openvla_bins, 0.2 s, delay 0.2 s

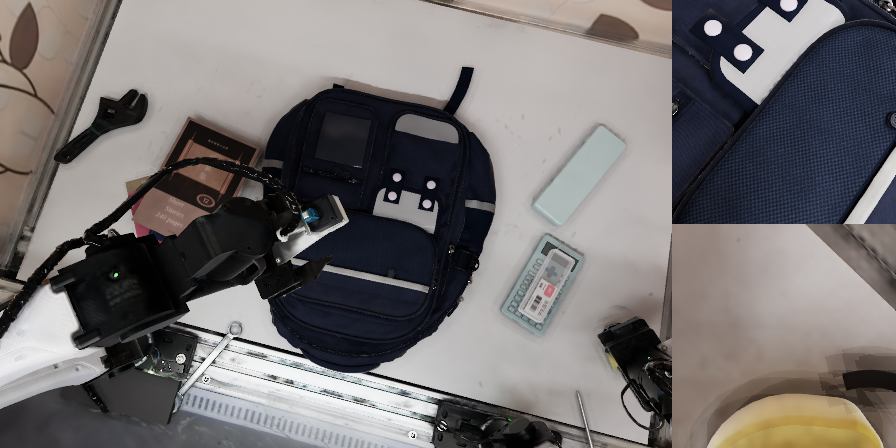R 473 207 698, 29 0 96, 48 86 -15, 77. L -30 17 557, 63 -16 76, 41 90 -15, 65. Camera 749, 0 -17 -99

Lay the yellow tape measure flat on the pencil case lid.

128 128 128 128 128 128 212 128 128 128 128 128 128 177
